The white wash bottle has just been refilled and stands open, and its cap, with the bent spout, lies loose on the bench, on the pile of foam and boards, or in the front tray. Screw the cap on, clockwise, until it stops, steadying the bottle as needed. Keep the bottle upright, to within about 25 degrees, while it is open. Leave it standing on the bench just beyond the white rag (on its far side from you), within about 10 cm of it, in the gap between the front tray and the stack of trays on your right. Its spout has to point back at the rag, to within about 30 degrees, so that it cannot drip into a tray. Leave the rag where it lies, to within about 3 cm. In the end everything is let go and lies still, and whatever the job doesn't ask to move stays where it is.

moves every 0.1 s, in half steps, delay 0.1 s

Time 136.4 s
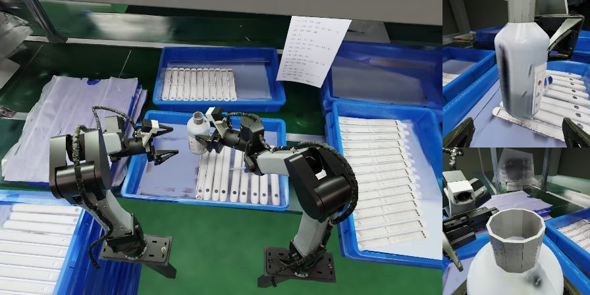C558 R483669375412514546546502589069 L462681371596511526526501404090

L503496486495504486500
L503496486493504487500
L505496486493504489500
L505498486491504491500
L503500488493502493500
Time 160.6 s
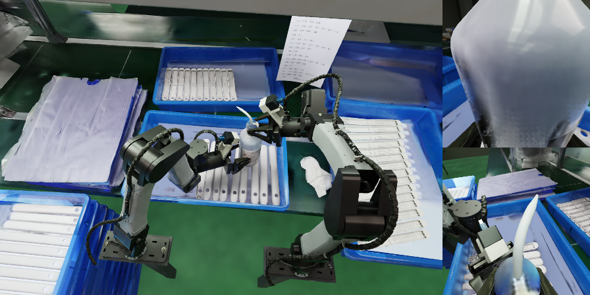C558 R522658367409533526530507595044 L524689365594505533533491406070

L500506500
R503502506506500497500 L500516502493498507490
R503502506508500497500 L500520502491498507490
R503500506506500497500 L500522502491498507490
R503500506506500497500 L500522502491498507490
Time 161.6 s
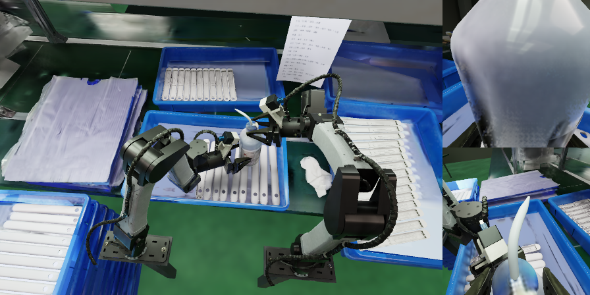C558 R522658367409532525529507595052 L524689365594505533533491406070

hold
L500492500
L500492500
L500492500
L500492500
L500492500
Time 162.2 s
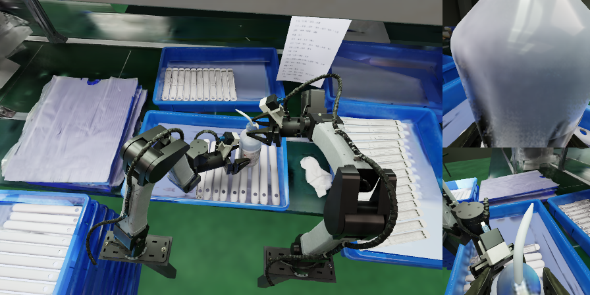C558 R522658367409532525529507595052 L524690365594507532533490406070

L500492500
L500492500
L500494500
hold
hold
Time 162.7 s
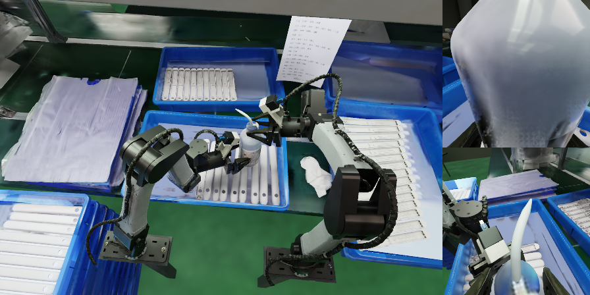C558 R522658367409532526529507595052 L524689365594507532533491406070

hold
hold
R504498498500500500516
R510496497500500500516
R520494494500500496509
R529490489499500492500
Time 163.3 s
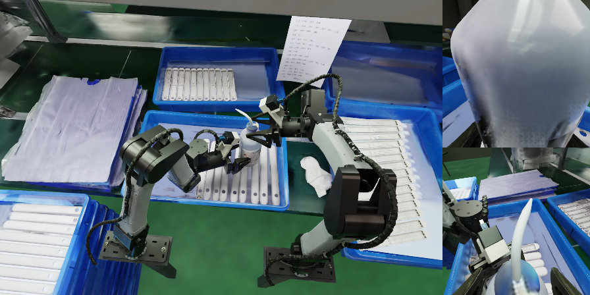C558 R522658367409533526529506595068 L524689365594507532533491406070

R537492487497500488500
R538498480493500487500 L500500500
R534496479488502477500 L498500504504500502490
R530492479483502469500 L497500506506500501490
R524480480482504461500 L495500510510500503490
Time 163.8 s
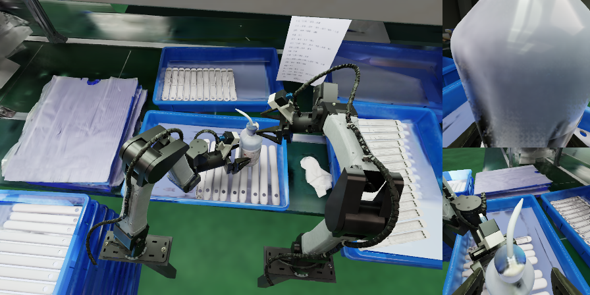C558 R529653367413540529531500595068 L524689365594506533533491406070

R520478478480504460500 L493500515512498505490
R518484474476506458500 L492500521517500507490
R518490472474506458500 L492500523519500508490
R507498471474506456500 L492500523519500510490
R501506472474506456500 L492506521519502510490
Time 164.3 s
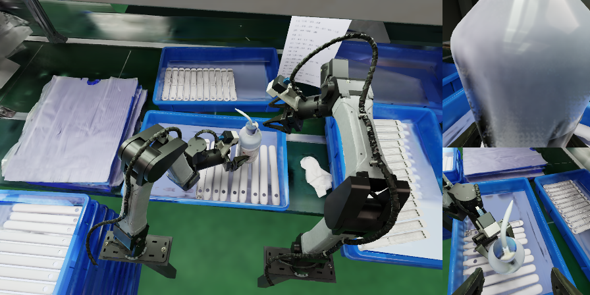C558 R533643367427561531534493594068 L523687367594505534534501406070

R492512477474508456500 L494510519517502513490
R488516481474510456500 L494510519515502513490
R487516485474512456500 L493512517513502513490
R489514487476514456500 L493512515511504513490
R493520489478516454500 L493510515509504511490
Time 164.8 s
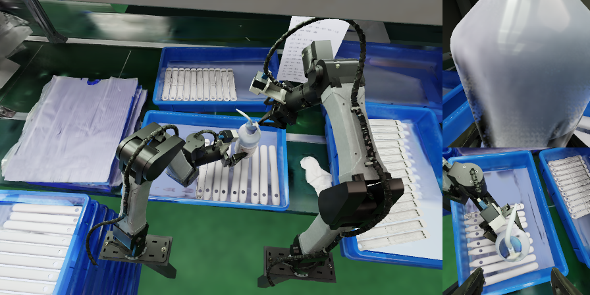C558 R529639365446579528533489594068 L522686371593505535535514407070

R499526488478516454500 L495508512509504509490
R503540490480516452494 L497508508505502508490
R510546495480516452494 L500510504501502506490
R512552497486516453500 L500512502499502506490
R512550501490516457500 L500510502496502504490
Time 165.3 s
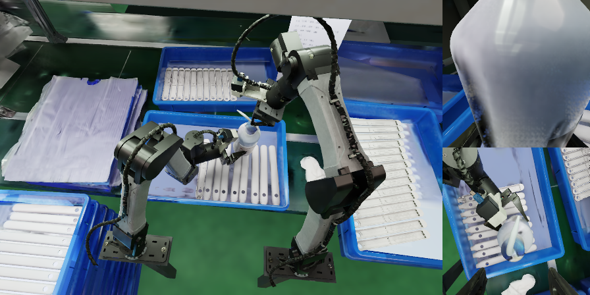C558 R525642365470592524533486593063 L521686373593505536534521408070

R514540499493514466500 L500510502496502504490
R514538499492512475500 L500510502496502504490
R514542501488510481500 L500508502
R510544499487506485500 L500506502
R506544499487504487500
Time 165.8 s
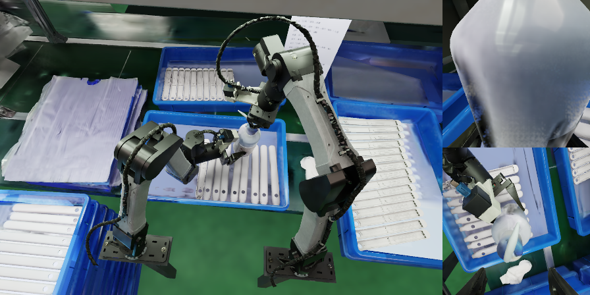C558 R526646366486596525536481591063 L521687373593507535533521408070

R502542498487504489500
R500540498487502491500
R500534498489502493500
R500528498489502493500
R500524498491502495500
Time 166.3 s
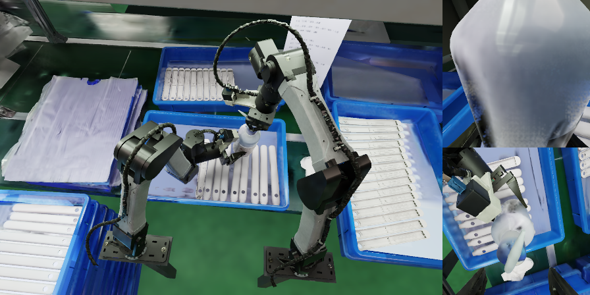C558 R526649366490597522536483592063 L521687373594508535532520408070

R500520498493502495500
R502516496494502497500
R502516496494502497500
R502516496494502497500
R500514496494500497500
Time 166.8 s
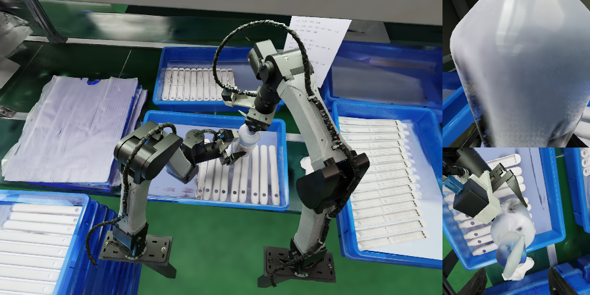C558 R526650366491597521536483592063 L521687373594508535532520408070

R500510496
R502504496
R502500496
R502498496
hold
hold
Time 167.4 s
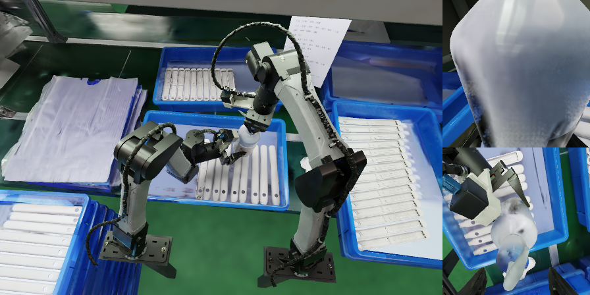C558 R526652366492598519536485592063 L521687373594508535532520408070

hold
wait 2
R498512498
R495526494
R496536498502500500494
R493520509508500503494
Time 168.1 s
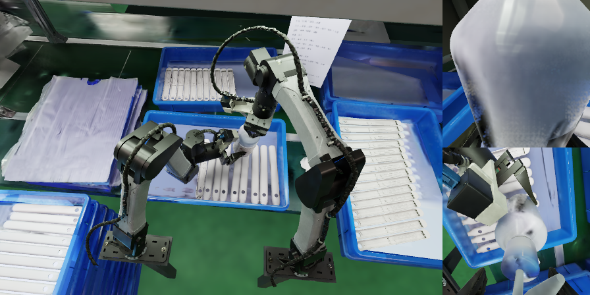C558 R526657364494599513536489593062 L521687373594508535532520408070

R491506517514502505500
R493496517514502505500
R495492512512502505495
R495488510512500505495
R497484508510500503490
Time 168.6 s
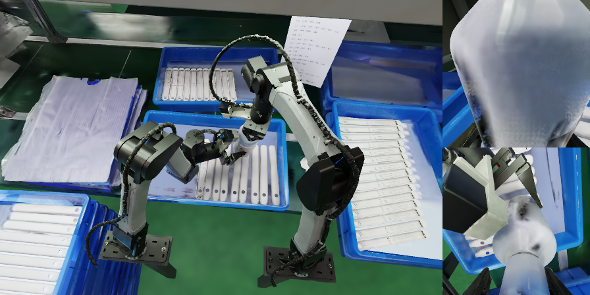C558 R526663365495599514536489593054 L521687373594508535532520408070

R497482506510500503493
R497480506510500503500
R496482502508500503500
R496482502508500503500
R498482502508500503500
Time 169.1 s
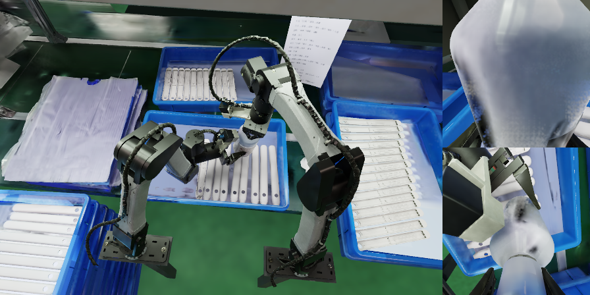C558 R526662365494599516536487592046 L521687373594508534532520408070

R498488502506500503460
R498496502502500502460
R498504498498500502464
R498506500498500500464
R498506500498500500464
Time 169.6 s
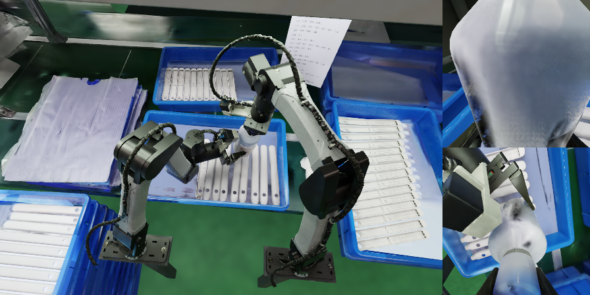C558 R526660366494598520536484592037 L521687373594507534532521408070

R498510500
R498516502
R496518502
R496518500496512504490
R496520500495522507490
R498518498493540509490 L502496498
R498516498491554513490 L502494498
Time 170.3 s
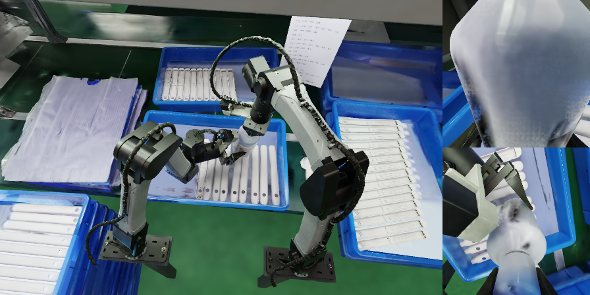C558 R526661366493598521542484589037 L521688373593509534532520407070

R496516498489560513490 L502494498
R496516498489562513490 L502494498
R498514498489562513490 L502494498
R498514498489560513490 L500494498
R500514498489558511490
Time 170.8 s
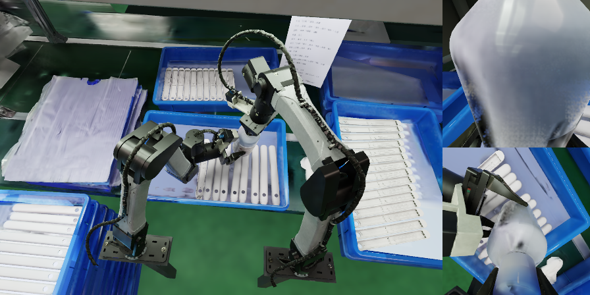C558 R526662366493598521571490570037 L521687373593508535533521408070

R500514498489558511490
R500514498489556511490
R502514498489558509490
R502514498489560509490 L500504498
R504514498489562509490 L500506498
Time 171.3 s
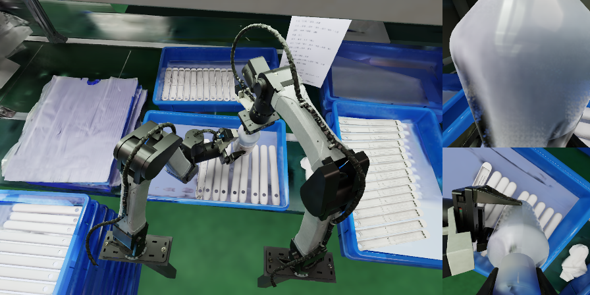C558 R526662365492598520591499542037 L521687373593507535533521408070

R504514498487572511490 L500506498
R504514500487582515490 L500504498
R504514500486594517490 L500506498
R504514500484604520490 L500504498
R506514499484610520490 L500504498
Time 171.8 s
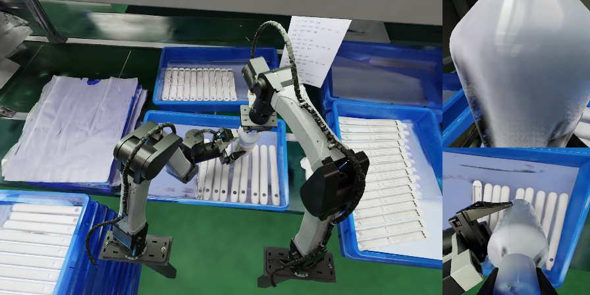C558 R526662364491598519599509497037 L521687373593507535533521408070

R506514499484612520490 L500504498
R506514499484610520490 L498504500
R506514499484606518490
R506512499486600517490
R506512499485594515490
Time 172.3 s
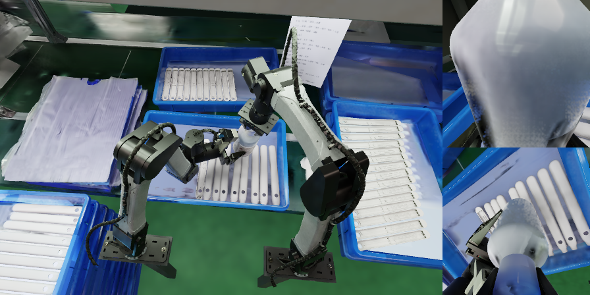C558 R525663363490598519577519439037 L521687373594508534532519407070

R506512499487582513490
R506512499489572511490
R506510503491560509490 L497498508504494502490
R501508508493550511490 L495496514506490501490
R499506510495544510490 L494494519508488499490
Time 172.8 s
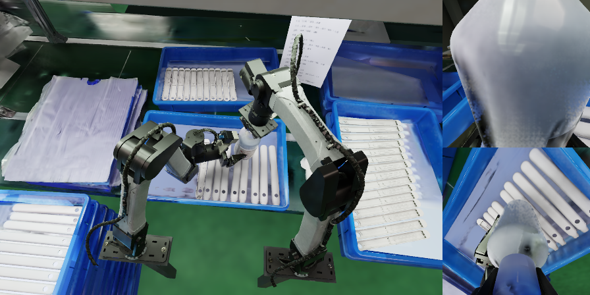C558 R525663361493598517557518420037 L522688370596509528527517405070

R499506510497540510490 L494494519506488499490
R499506510497538510490 L494494519506488499490
R499506510497538510490 L495494516506490499490
R499506510497536510490 L495494516506490499490
R499506510497536510490 L495494516506490499490
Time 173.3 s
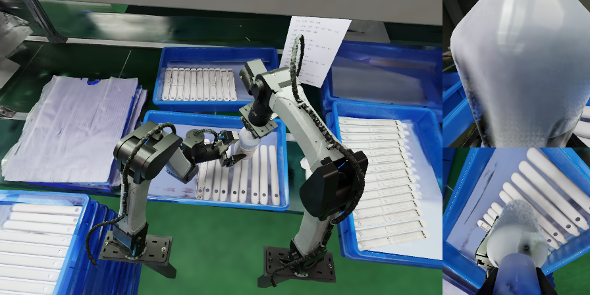C558 R525663361493598517554518418037 L522688370595509529527518405070

R499506510497534508490 L495494514504490500490
R501506506497528506490 L497496508
R504506502496520502490
R506504495496512498490 L504494496
R507502493496506496490 L505494493498506496490
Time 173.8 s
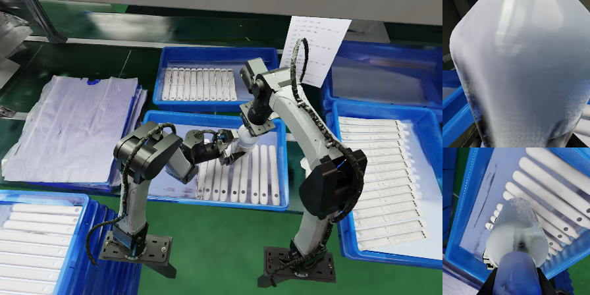C558 R524664363490598518541521411036 L520688373593509536533521408070

R507502493 L505494493498506496490
R506502495 L503494494498506496490
R506502495 L503494494498506498490
R506502495 L505494493500506498490
R506502495 L505494493500506498490
R506502495 L503494494500506498490
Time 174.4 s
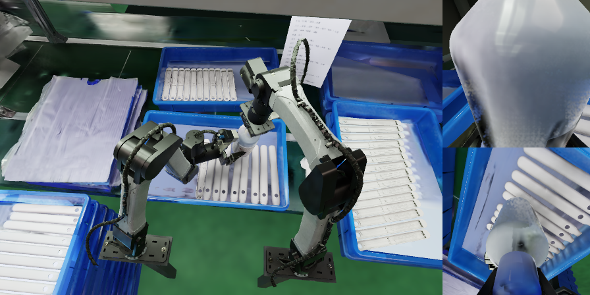C558 R524664363490598518538520410036 L520688373593509536533520408070

R506502495 L503494494500506498490
R504502496 L504494496
R504502498 L504494496
R504502498 L502494498
R504502498 L502494498
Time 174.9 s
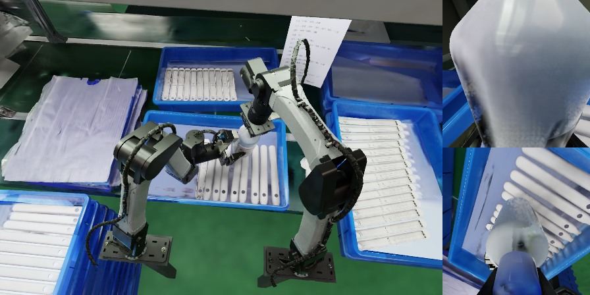C558 R524664362490598517537520409036 L521688373593509535533520408070

R504502498500494496490 L502494498
R504498498500494498517 L502494498
R504496498500494498517 L502494498
R504494498500494498518 L502494498
R500488502504492498500 L501504494
R500474498508488499500 L501510492
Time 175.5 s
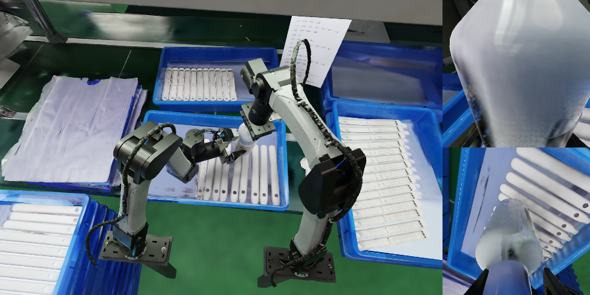C558 R525664362491598515535517408053 L521686374593507536534521408070

R500460498512488501500 L501508492
R503422492518486504500 L499510494
R507384485525486506500 L500510496
R509370483529486507506 L500516496494500503490
R508374479529486507506 L500522496492500505490
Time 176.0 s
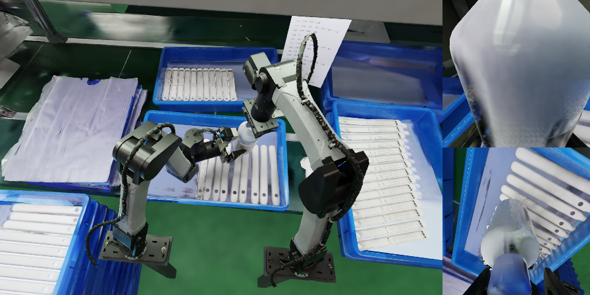C558 R526657361491598518533520408055 L521684374594505535533523408070

R504414480526444494500 L499522494492502505490
R499446486526402480500 L500522496492502505490
R495468492527366467500 L500522496492502505490
R492470499531348461500 L500520496494500505490
R492470501533340461500 L500518498494500505490
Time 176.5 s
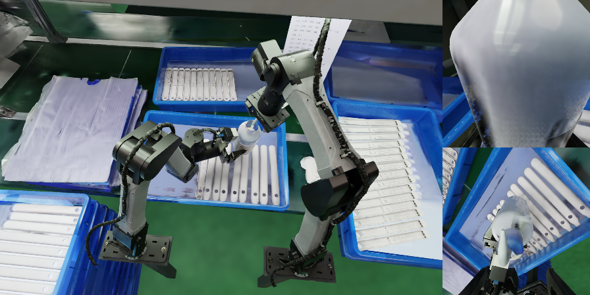C558 R528647359491597522563523426060 L521685373594505534532522408070

R490470501532334459500 L500516498
R490470503532332459500 L500514498
R490470503534330459500 L500510498
R488468505534330459500 L500508498
R486468505534328459500 L500508498
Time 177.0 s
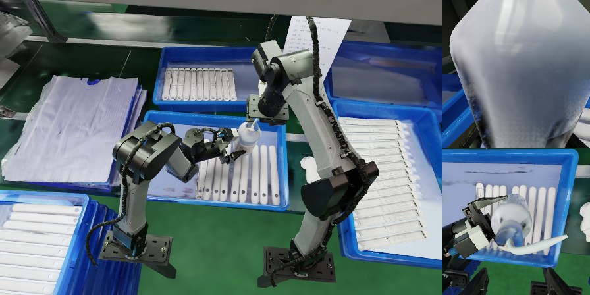C558 R530647360493597522600507504060 L521686373594507534532520408070

R486468505535328461500 L500506498
R486468505535326461500 L500506498
R484468505533326461500 L500506498
R484468505533324461500 L500506498
R482468506535322461500 L500504498
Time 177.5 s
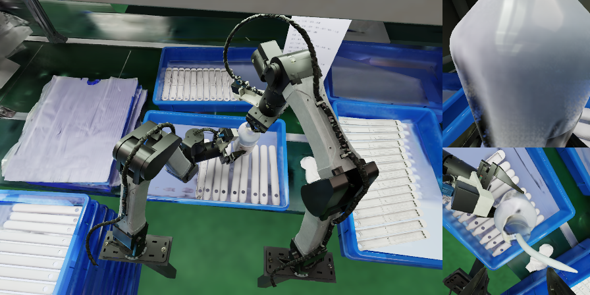C558 R530647361494597523559485579060 L521687373594508535533520408070

R481466508535322461500
R481466508535320461500
R481466508535320461500
R479478510526360478500
R477488512517402492500
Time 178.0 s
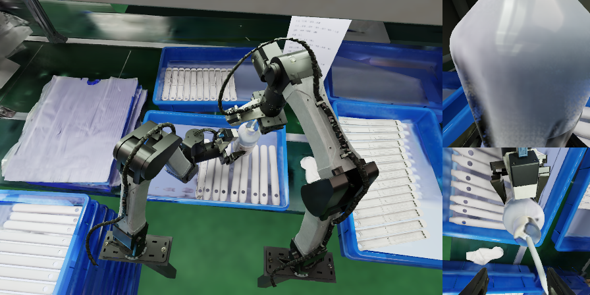C558 R528647362494597523472476593060 L521687373593508535532520407070

R475500512506438503500
R471512515499460512500
R467518513495468514500
R467512513497474516500
R469504509500476518500
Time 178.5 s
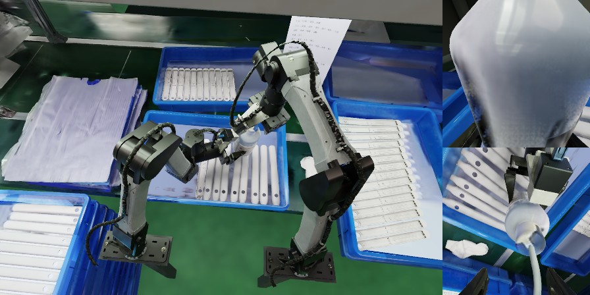C558 R528651363492598518450481584060 L521687373593508535532520408070

R470496507503478516500
R470498505503480516500
R470500505501480516500
R470506507499480516500
R472508507499480516500
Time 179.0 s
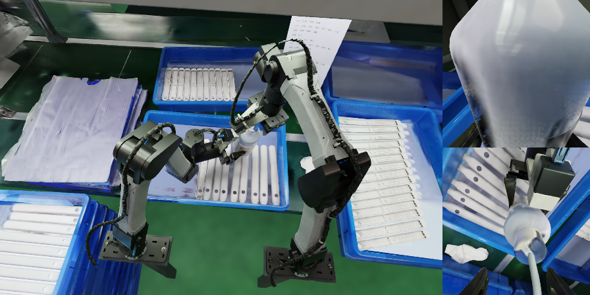C558 R527653364489598514450482585060 L521687373593508535532520408070

R472502505501480514500
R472494503505480514500
R472490503505480514500
R472488503507480513500
R472488503507480513500
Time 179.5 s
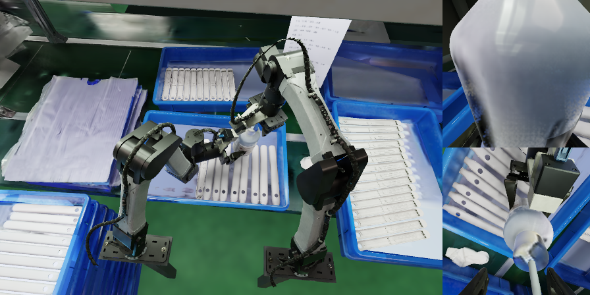C558 R527655364488599511451484586060 L521687373594508534532520407070

R476488502507482511500
R482490504507484507500
R490492501507490505500
R496492500504494502500
R500494500
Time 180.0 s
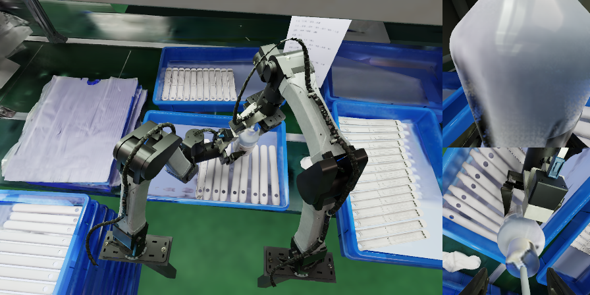C558 R524655365482598512445480581060 L521687373594508534532520407070

R502492498
R502492498
R502492498
R502492498
R502492498
R502494498
R502496496
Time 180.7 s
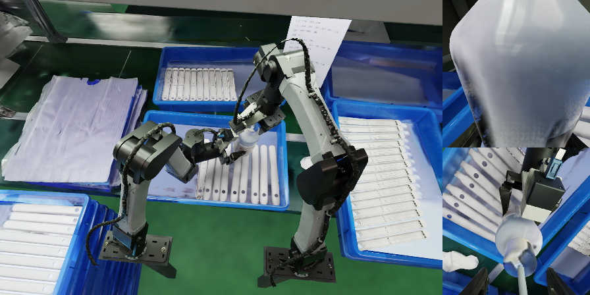C558 R524654365481597513445479580060 L521687373594508534532520407070

R504500496
hold
hold
hold
R502504500
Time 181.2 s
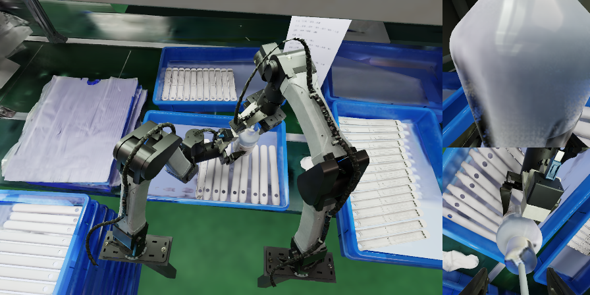C558 R524653365481597513445479581060 L521687373594508534532520408070

R502504500
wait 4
R495516507
R491528513496500500500
R489536515
R490538519
R490540519
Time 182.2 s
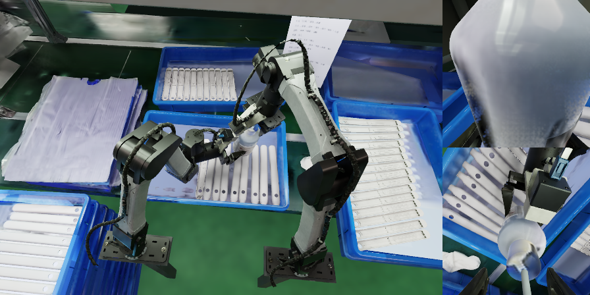C558 R524656364482598511445481581060 L521687373594508534532520408070

R490532519
R490520519504500504493
R491514517504500504493
R493508515504498504488
R493504511504498502492
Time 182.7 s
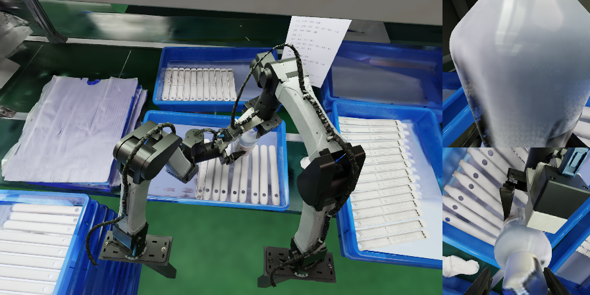C558 R523661366483598510445482582051 L521687373594508534532520408070

R493502511
R495504507
R497504506
R497504506
R496502504500500502460
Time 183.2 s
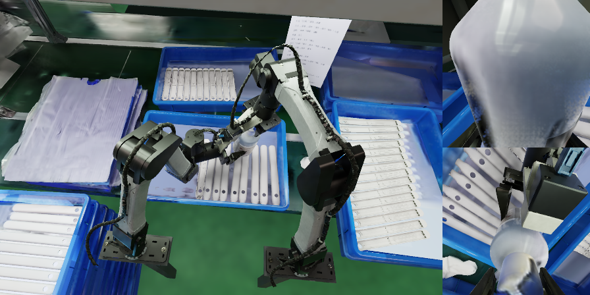C558 R523661366482598511445481581046 L521687373594508534532520407070

R498502504500500502460
R500502502500500500464
R500502500500500500464
R500502500500500500464
R500496500
R500492500
R500488498
R502482498
R502482498
R502484498
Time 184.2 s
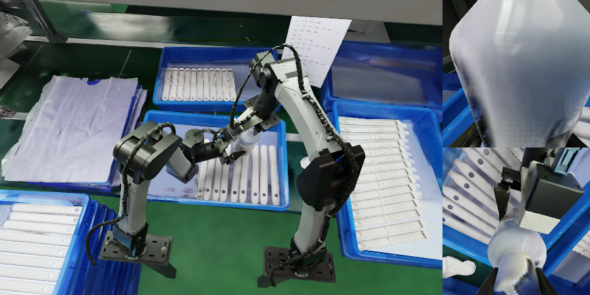C558 R523661367482598512445480581037 L521686373594507534532521408070

R502488498 L500506500
R502490498 L500508500
R502490498 L500508500
R502490498 L498508500
R502490498 L498508500
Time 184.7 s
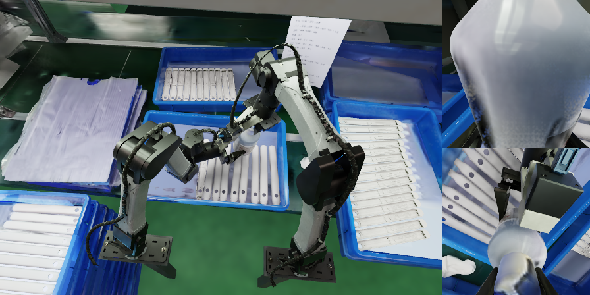C558 R523660367482598512445480581037 L521686373594506534532521408070

R502492498 L500508500
R502492498 L500508500
R502494498 L500510500
R500494498 L500510500
R500496498 L500512498
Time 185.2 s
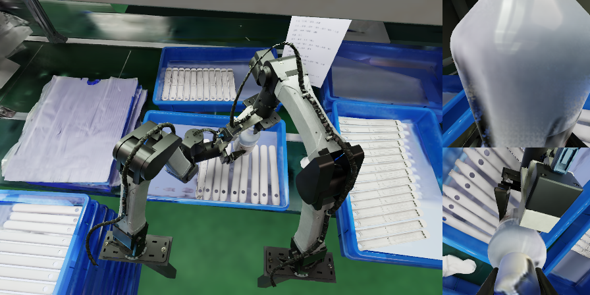C558 R523659367482598512445480581037 L521685373594506534532521408070

R500496498 L500512500
L500512500
L500512500
L500512500496500504524
L500512500496500504524
L500512498496500502521
